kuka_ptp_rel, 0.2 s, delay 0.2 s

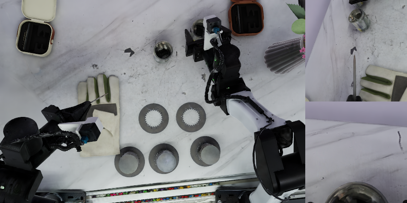R joints 15 122 61 38 -1 0, 535 -155 55, 88 25 -40, 27 -96 -1, 85. L joints -13 59 42 -19 23 57, 296 164 193, 62 -56 -55, -78 -33 -53, 2. Camera 274 12 865, 5 -2 -100, -1 -100 2

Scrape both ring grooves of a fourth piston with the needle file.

R: PTP_REL {A1 0.00, A2 -0.09, A3 0.02, A4 -0.01, A5 0.00, A6 0.00}
R: GRIP(86.1)
L: GRIP(0.0)
